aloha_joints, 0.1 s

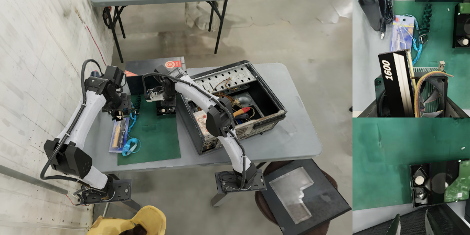R joints 39 135 131 -74 -5 -48, 384 19 117, 12 21 -97, 99 -5 11, 28. L joints -19 91 92 -76 -6 -20, 319 222 219, 30 2 -95, 5 -100 -1, 75. Camera -187 -2 979, 50 -3 -87, -7 -100 -1
[-0.333, 1.582, 1.609, -1.327, -0.109, -0.354, 0.82, 0.682, 2.350, 2.285, -1.288, -0.079, -0.843, 0.31]

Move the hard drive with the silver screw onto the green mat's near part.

[-0.333, 1.582, 1.609, -1.327, -0.109, -0.354, 0.74, 0.677, 2.415, 2.348, -1.304, -0.096, -0.919, 0.31]
